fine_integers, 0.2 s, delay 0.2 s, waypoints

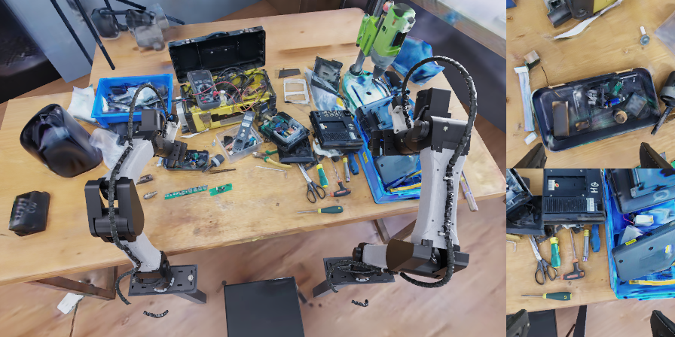R 274 -358 311, 47 1 -88, -1 -100 -1, 93. L 415 279 111, 42 -15 -90, -28 -96 2, 74. Camera -146 19 989, 48 -1 -88, -5 -100 -1
27429,-35756,31055,-30410,184,-7538,9320,41480,27914,11093,29467,-4187,6793,7438

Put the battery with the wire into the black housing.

27430,-35745,31056,-30407,178,-7540,9320,37808,27079,13250,30540,-1392,6044,7484
